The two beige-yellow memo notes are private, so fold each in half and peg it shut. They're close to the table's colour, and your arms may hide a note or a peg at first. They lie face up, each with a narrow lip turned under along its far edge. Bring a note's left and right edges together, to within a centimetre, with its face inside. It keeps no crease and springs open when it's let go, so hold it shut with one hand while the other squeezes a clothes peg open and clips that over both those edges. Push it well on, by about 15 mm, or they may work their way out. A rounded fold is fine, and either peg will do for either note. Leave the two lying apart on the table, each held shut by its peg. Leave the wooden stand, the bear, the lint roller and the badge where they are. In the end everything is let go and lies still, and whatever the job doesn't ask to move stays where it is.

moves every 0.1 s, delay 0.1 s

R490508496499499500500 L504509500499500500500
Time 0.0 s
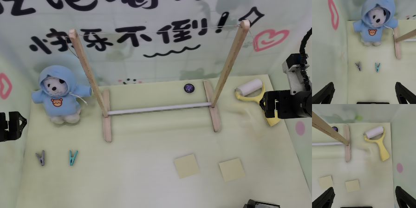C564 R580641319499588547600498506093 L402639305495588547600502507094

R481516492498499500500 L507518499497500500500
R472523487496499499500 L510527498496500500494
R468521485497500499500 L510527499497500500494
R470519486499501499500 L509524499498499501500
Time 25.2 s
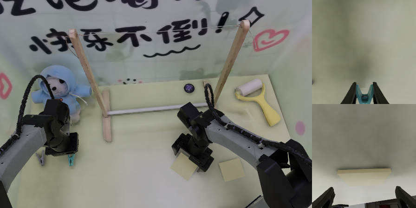C564 R524708293479594472578499438093 L421706303501600497599500513026

L502490504
L502492503
L502495501
L502497499
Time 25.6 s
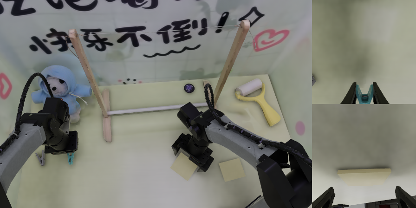C564 R524708293479594472578499438093 L421704304501600498599500513026

L501498500
hold
hold
hold
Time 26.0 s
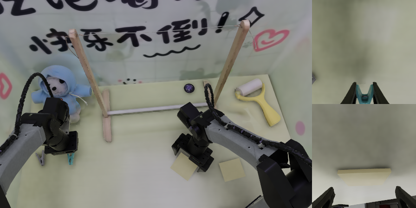C564 R524708293479594472578499438093 L422703304501600498599500513026

hold
L503493499505502498500
L505487498510504497500
L514479494516507495500
L523477489519510494500
L533480487519512493500
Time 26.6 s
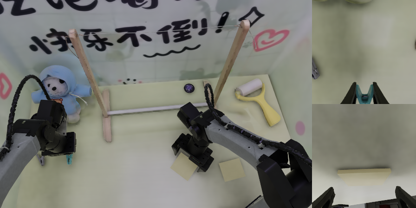C564 R524708293479594472578499438093 L423697303502599510599497511026

L538482489519511493500
L532490493514508494500
L533493495513506494500
L536494496513505494500
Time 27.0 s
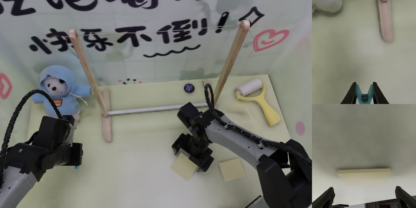C564 R524708293479594472578499438093 L434689298510595529600491496026

L538493495514505494500
L539491497515504494500
L538492499516502495500
L539493500516502495500
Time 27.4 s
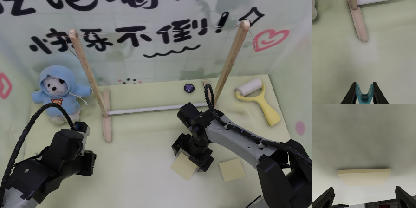C564 R524708293479594472578499438093 L447685294519589540598486484026

L527497503512499497500
L527496505513498496500
L531496505514499496500
L539495502516501495500
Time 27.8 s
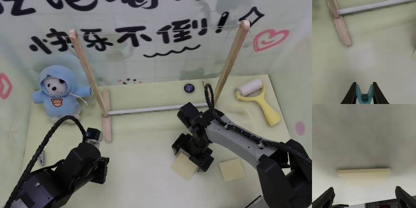C564 R524708293479594472578499438093 L458682291525583549596485477026

L531496504514499495500
L531497506514498495500
L535498505515499495500
L541498503517501495500
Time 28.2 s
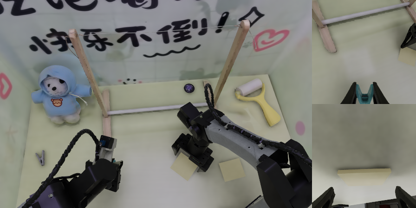C564 R524708293479594472578499438093 L469680289531576558594485470026

L533498504514500496500
L533497506515499494500
L536497505516500494500
L543498503518502493500
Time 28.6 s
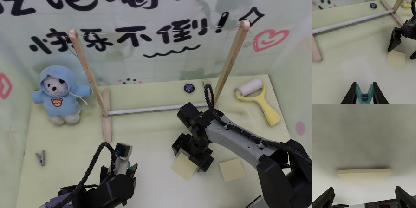C564 R524708293479594472578499438093 L481680287536567565592486463026

L532499503514501495500
L532497505516501494500
L536496504518502493500
L539499502519504494500
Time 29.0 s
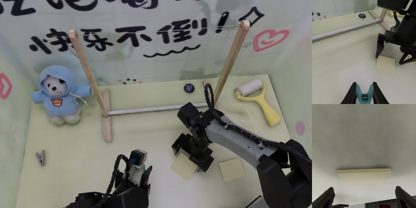C564 R524708293479594472578499438093 L492680285542557571589486457026

L542502500521506494500
L543499501524506492500
L534495503520505492500
L532494503522506491500
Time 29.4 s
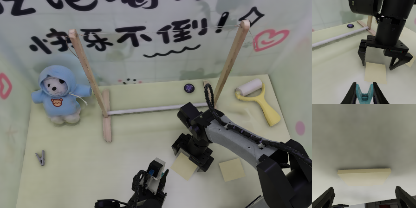C564 R524708293479594472578499438093 L505683283550544575585492448026

L532492504524507489500
L529498504525507489500
L523501504525508490500
L514500505519505490500
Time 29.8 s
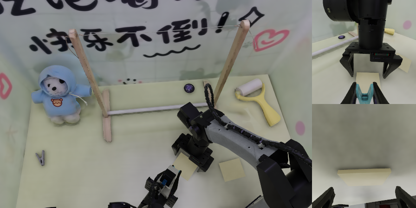C564 R524708293479594472578499438093 L514687284557527578581499441026

L510499506513504490500
L507501504508503491500
L503505505505502494500
L501504504504501496500
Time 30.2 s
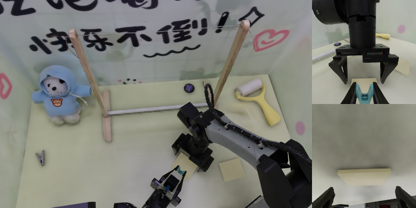C564 R524708293479594472578499438093 L518691285561515578578502438026

L501505505503501497500
L501505504503501497500
L501508505502501498500
L502508505502501498500
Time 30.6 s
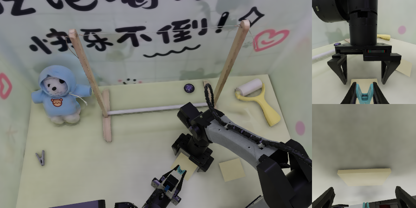C564 R524708293479594472578499438093 L519693285561513578579501438026

L502507506502501498500
L503507506502501498500
L502506506
L501504504
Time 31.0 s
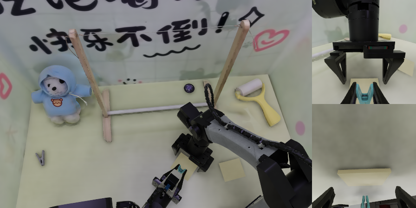C564 R524708293479594472578499438093 L519695286561513578579501438026

L500502503
L500502502
L500503502
L499503502
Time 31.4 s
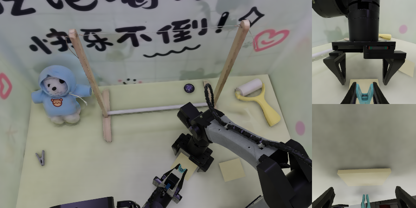C564 R524708293479594472578499438093 L520695287561512578579500438026

L499502502
hold
hold
hold
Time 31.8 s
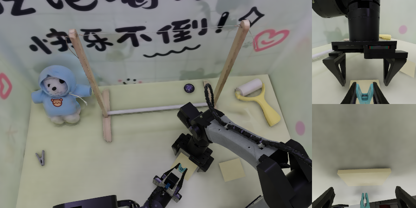C564 R524708293479594472578499438093 L520695287562511578578500438026

L499503500
L498504500
L498503500
L498502500
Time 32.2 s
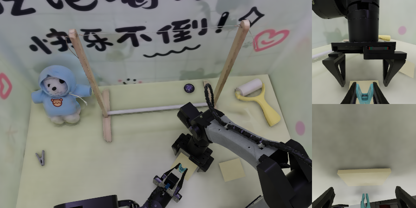C564 R524708293479594472578499438093 L520695287562510578578500438026

L499502500
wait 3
R499502499500498500500 L501504502500499501500
R497505498 L502507503500498502500
R496507498500496500500 L504509505500497502500
R497507498500496500500 L505506505500497501500
R499510499 L505502504
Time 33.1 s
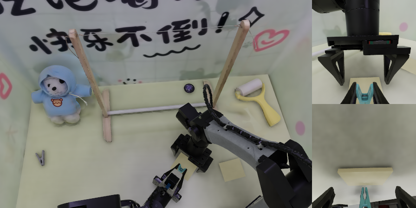C564 R523708293480594472580500439093 L520698288562512578578502438026

R501513500 L503500504500497499500
R501515501499500500500 L502500503501497498500
R501513501 L501499503501498498500
R501511501 L501498503500498498500
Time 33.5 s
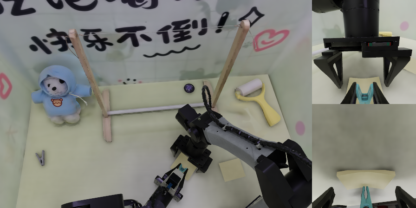C564 R523709292479594473580500440093 L521699288561512578579502438026

R501509502 L501497502
R501508501 L501497502
R501508501 L501497502
R502508500 L501498502
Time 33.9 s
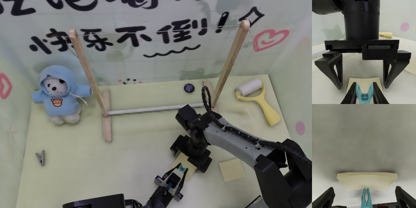C564 R523710293479594473580501440093 L521699288561511579579501439026

R502507500
R501503500
hold
hold
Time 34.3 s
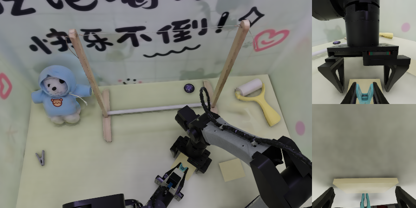C564 R523712292480594472581499441093 L521699289560511579580502439026

hold
R500501501 L500501500
R500502500 L500504500
R499502500 L500504499
L500505499
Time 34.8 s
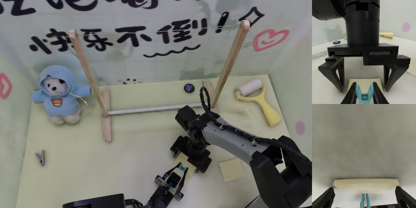C564 R523712293480594472581500441093 L521699289560512579580501440026

R500501499499500500487 L500504499
R500501499499500499487 L500504499
R500500499499500499481 L500504499
R500500499499500499488 L500504499
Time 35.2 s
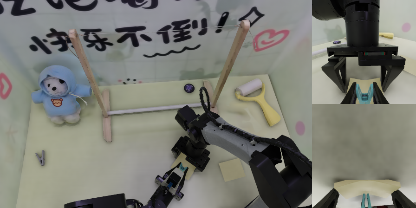C564 R523712293480594472581500441078 L521699289560511579580501440026

R502494498500500500487 L500504499
R502490498501500500491 L500504499
R502490498 L500504499
R502487498502500501494 L500504499
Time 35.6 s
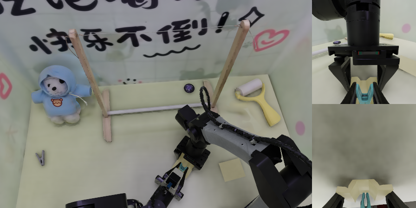C564 R523712292480594471580499440062 L521699289560510580580500440026

R502485498503500501494 L500504499
R502483498503500502492 L500503499
R502483498503500502494 L500502499
R501485500504500502491
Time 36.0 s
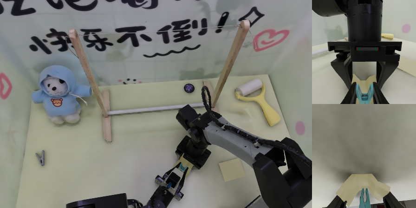C564 R523710292479594472580500440053 L521699289560510580580500440026

R499486502505499503494 L500501499
R499491501503499502500
R500496500502499501500 L500500499
R500497499
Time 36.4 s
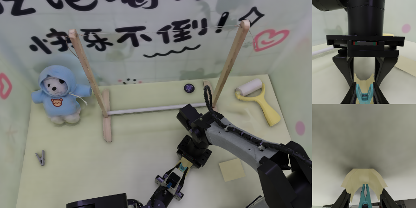C564 R523709293478594474580502441046 L521699289560510580580500440026

R500497499
R500497500
R500496501
R499496501
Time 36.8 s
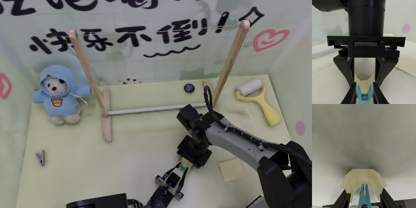C564 R523709292478594473580502441046 L521699289560510580580500440026

R499496500
R500497501
R500497501
R499497501
R499499501
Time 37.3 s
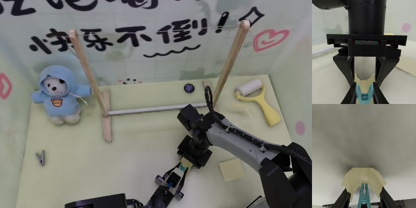C564 R523708292478594474581503441046 L521699289560511580580501440026

hold
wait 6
R500500500500500500495
R499500501500500500495
R499500500500500500492
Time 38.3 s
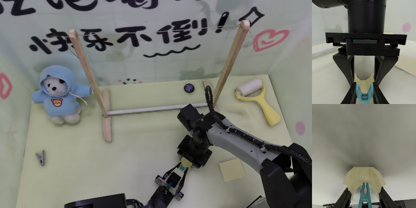C564 R523708292477594475581504441043 L521699289560511580580501440026

R499500500500500500495
R500499501500500500495 L497492500
L495485500
L493473495
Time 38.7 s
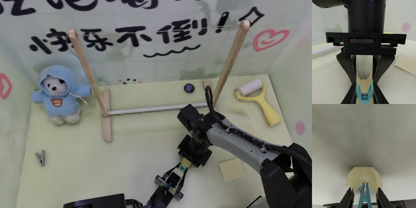C564 R523708293477594475581504441035 L520699289560512579580502440026

L495463491
L498462491501500496500
L502464494502500494500
L504472498502499495500
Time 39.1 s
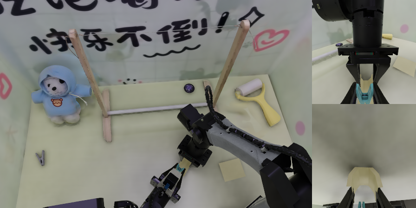C564 R523708293477594475581504441034 L518691286560514578579503439026

L503478501501498495500
L505483504501498495500
L506486506501498494500
L508488507502498493500
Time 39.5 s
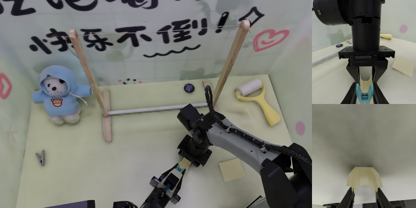C564 R523708293477594475581504441034 L518690286560515578579505439026

L509489508502498493500
L510490507502499493500
L510491509502499493500
L510490510502499492500
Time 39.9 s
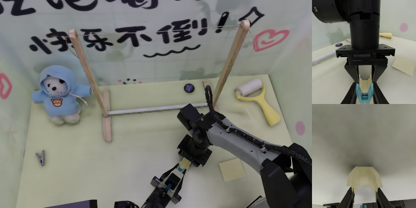C564 R523708293477594475581504441034 L518691286560516578579505439026

L511488509502499492500
L510486507502499492500
L509485505502499491500
L508485505502499492500
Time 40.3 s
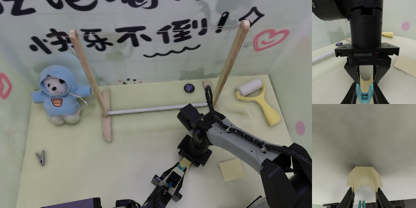C564 R523708293477594475581504441034 L519692288559517579579506439026

L508486505502499492500
L508486505502499492500
L506487504502500493500
L503490503502500495500
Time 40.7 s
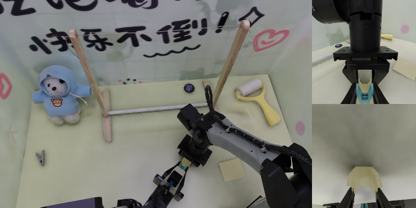C564 R523708293477594475581504441034 L520691288560514579580503439026

L502493501501500497500
L501497500
hold
hold
